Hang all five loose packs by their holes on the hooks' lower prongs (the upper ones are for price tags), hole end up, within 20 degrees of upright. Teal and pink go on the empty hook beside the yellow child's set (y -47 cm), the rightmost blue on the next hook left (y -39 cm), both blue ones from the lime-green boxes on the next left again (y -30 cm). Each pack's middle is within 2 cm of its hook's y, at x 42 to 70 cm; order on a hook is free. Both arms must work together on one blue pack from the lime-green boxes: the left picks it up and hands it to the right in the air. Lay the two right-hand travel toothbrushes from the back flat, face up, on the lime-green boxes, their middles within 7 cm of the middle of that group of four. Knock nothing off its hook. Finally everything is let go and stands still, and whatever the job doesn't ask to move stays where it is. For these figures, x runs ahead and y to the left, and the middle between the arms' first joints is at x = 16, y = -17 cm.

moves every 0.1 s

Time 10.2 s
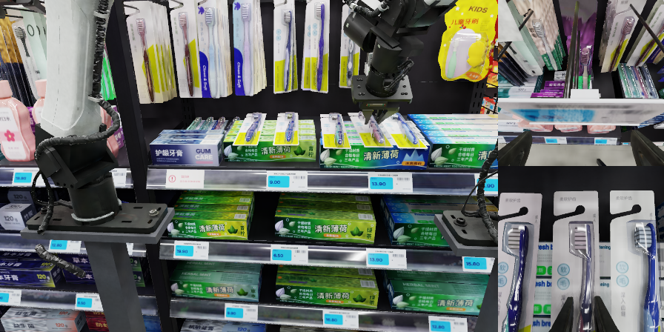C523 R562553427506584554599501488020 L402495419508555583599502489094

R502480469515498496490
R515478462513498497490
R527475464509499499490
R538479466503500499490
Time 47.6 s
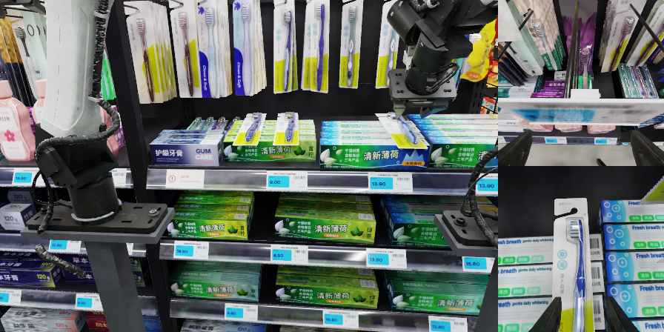C523 R578550421513578562598499481042 L402495419508555583599502489094

R498522512483494504500
R497521508483494504500
R497522502483494504500
R496519493486494503500
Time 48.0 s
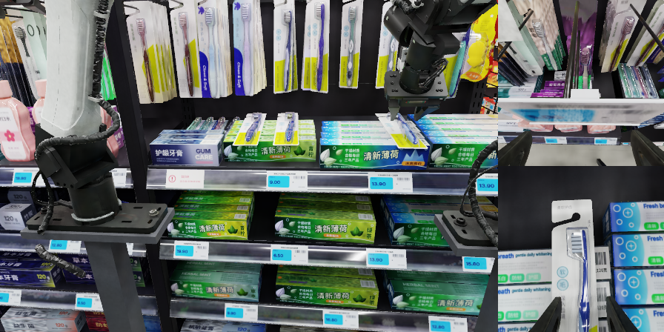C523 R578553427510584554598500482042 L402495419508555583599502489094

R497517489488495502500
R498513488490495501492
R498512489491496501492
R499512490492496500484
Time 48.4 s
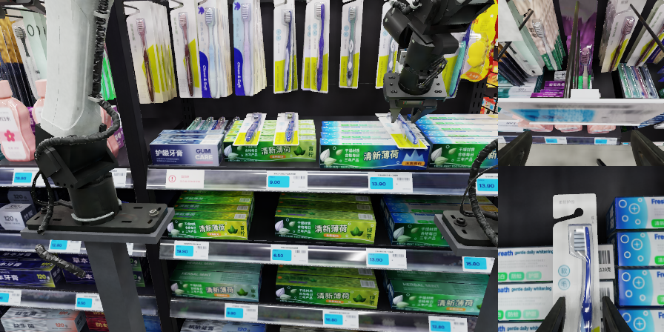C523 R578554427508585552599501483032 L402495419508555583599502489094

R499512490492496500484
R499512489492497500484
R499512489492497500486
R499512490492497500487
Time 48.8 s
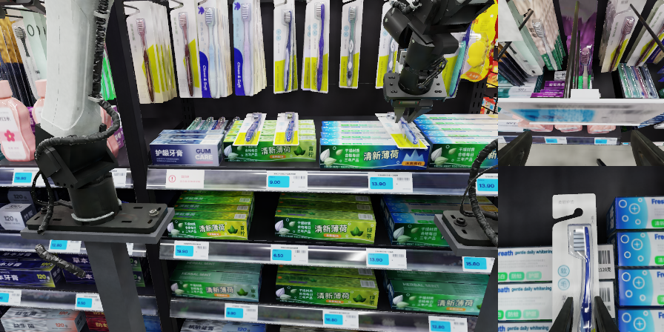C523 R578554427508585552599501483020 L402495419508555583599502489094

R500512490492497500492
R500512490492497500492
R499505486495497500492
R498499482499497499490
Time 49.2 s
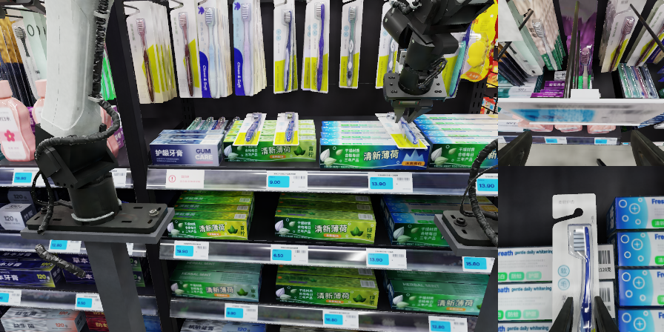C523 R577553427508585552599501483020 L402495419508555583599502489094

R498490474506497498490
R498485467513497496490
R502484460512494497490
R506483461509491498490
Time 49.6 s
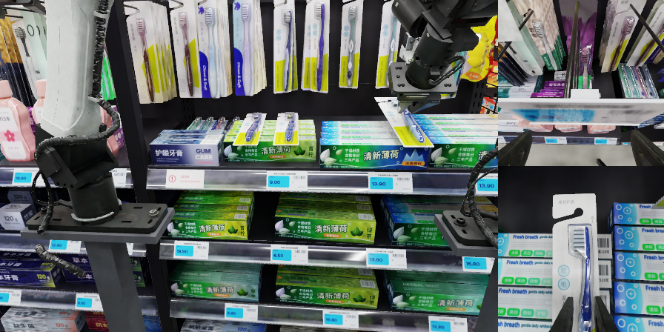C523 R575544419505575566599504489020 L402495419508555583599502489094

R513482460503486497490
R516488454496481493490
R517497452490477490490
R514502452486474489490
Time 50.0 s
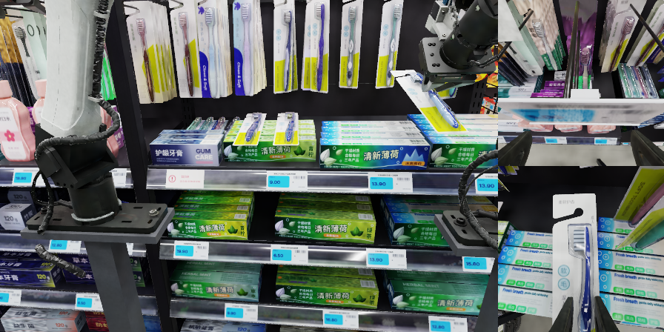C523 R582534409500569572600500499020 L402495419508555583599502489094

R510496456488474490490
R506488458491473492490
R499484453497474490490
R493484448501474489490
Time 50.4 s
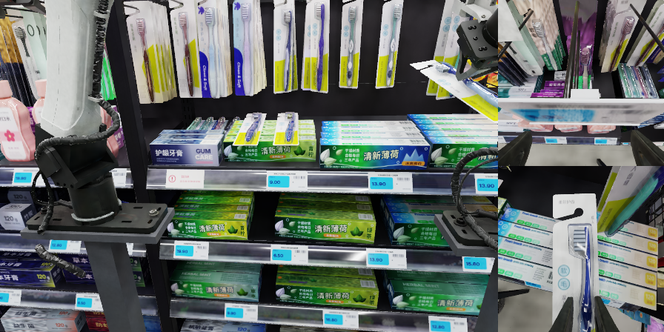C523 R590526398499569572599489512020 L402495419508555583599502489094

R484480445507478490490
R483475446510484493490
R481471452513488497490
R484470456514492500490
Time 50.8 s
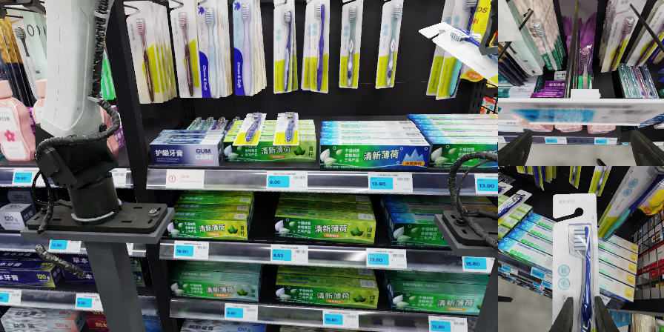C523 R588513383496553584596478519020 L402495419508555583599502489094

R485470462515495502490
R485469466516495503490
R487478482513495502490
R489486497509494501490
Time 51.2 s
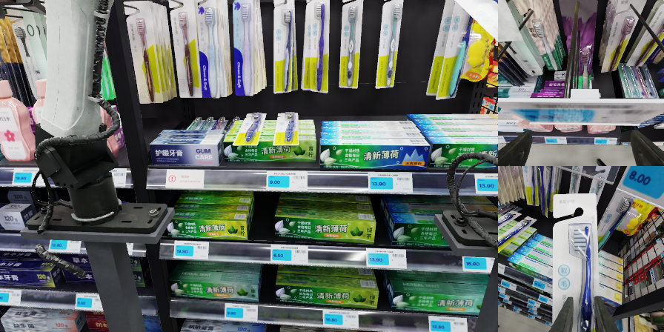C523 R586502374496536593596474514020 L402495419508555583599502489094

R491496505504495502490
R492497506502495501490
R493499506502496501490
R493500506501496501490
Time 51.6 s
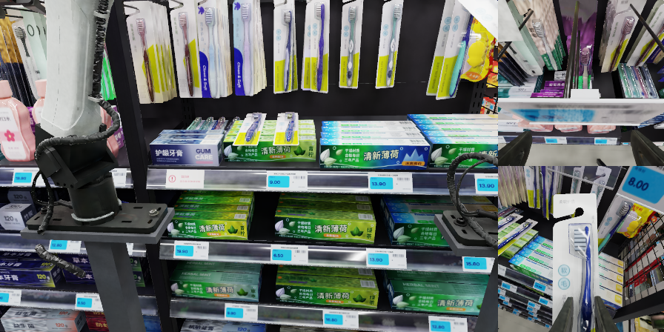C523 R586501374495535594596474514020 L402495419508555583599502489094

R493500505501496501490
R493500505501495501490
R493500505501495501490
R493500505501495501490
R493500505501496501490
R493500505501496501490
R493500505501495501490
R493500505501495501490
R493500505501495501490
R493496509505496502490
R493493513508496503490
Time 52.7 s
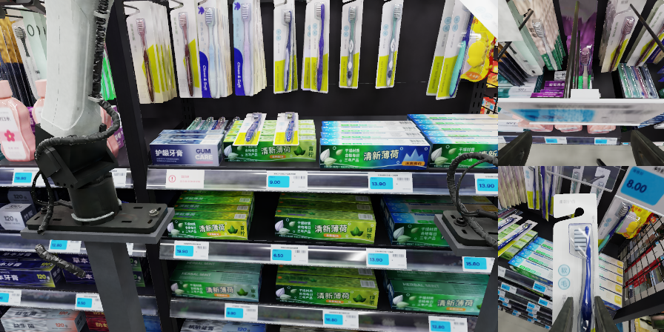C523 R586501375495533594596474514020 L402495419508555583599502489094

R493492516509496503490
R494493515507495503490
R494493514506495502490
R495494514505496501490
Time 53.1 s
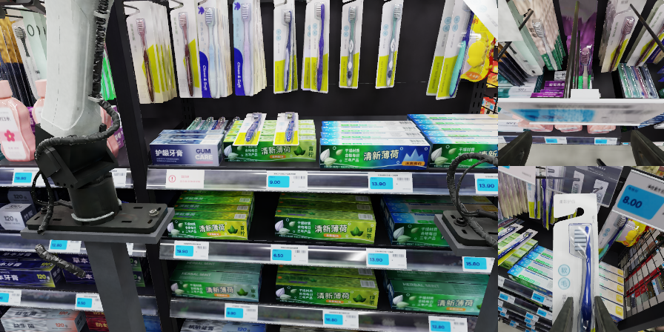C523 R585499377493528596596475514020 L402495419508555583599502489094

R496497515504497501490
R496499516503497501490
R496500515502497501490
R496501512501497501490
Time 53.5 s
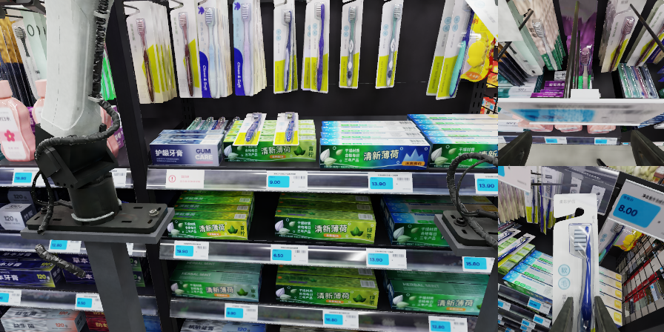C523 R586497380494524597596474512020 L402495419508555583599502489094

R495501510500496501490
R494503509500496501490
R495504509499496501490
R495504509499496501490
